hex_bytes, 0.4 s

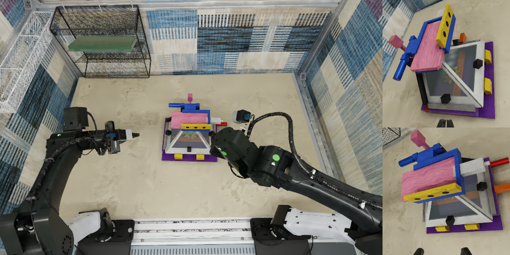R 73 634 335, -29 62 73, 87 49 -6, 29. L -199 670 368, 85 40 33, 13 45 -88, 0. Camera 898, -2 86 51, 100 2 0

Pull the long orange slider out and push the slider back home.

80A80F7F87F680B804AC37FE7FC7FB8087FE805FFF
